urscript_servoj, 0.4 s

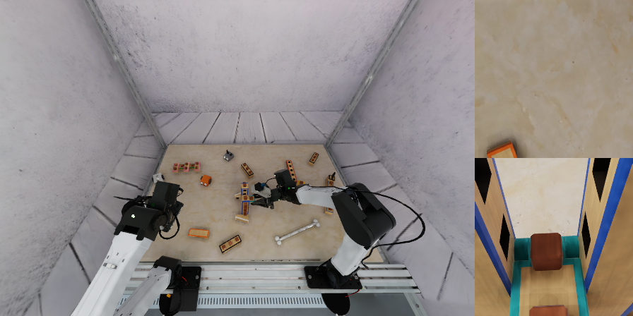R joints 26 105 51 2 -52 -44, 293 -15 79, -1 87 -49, 100 0 -3, 31. L joints -11 49 52 -68 -17 -75, 195 318 192, 45 22 -86, 84 -42 34, 51. Camera -43 62 784, 65 0 -76, 0 -100 0
servoj([0.4596, 1.8344, 0.8899, 0.0379, -0.9157, -0.7719]) # right
rq_move(168) # right
servoj([-0.1906, 0.8530, 0.9111, -1.1845, -0.3038, -1.3049]) # left
rq_move(115) # left

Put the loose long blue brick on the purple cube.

servoj([0.4715, 1.8267, 0.8433, 0.1292, -0.8870, -0.7317]) # right
rq_move(255) # right
rq_move(112) # left
